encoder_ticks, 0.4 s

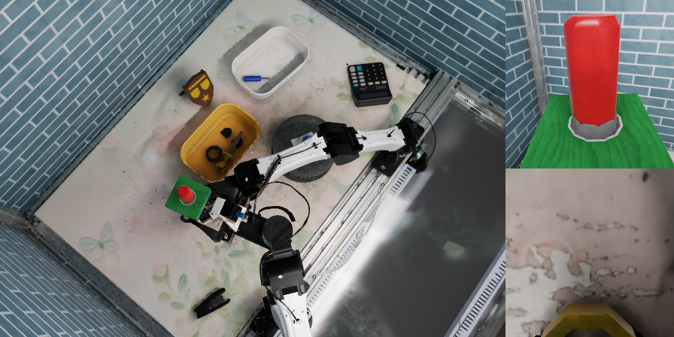R joints 57 147 129 -54 -5 -14, 296 182 16, 10 31 -95, 95 -31 0, 49. L joints -38 49 63 -14 -52 -2, 276 254 436, 97 24 0, 24 -97 2, 72. Camera 72 344 1417, 17 -21 -96, -79 -62 0
2699,3723,3517,1436,1996,1887,49,1617,2609,2765,1887,1451,2027,72

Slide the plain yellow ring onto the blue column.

2657,3565,3441,1358,1990,1865,6,1617,2609,2765,1887,1451,2027,31
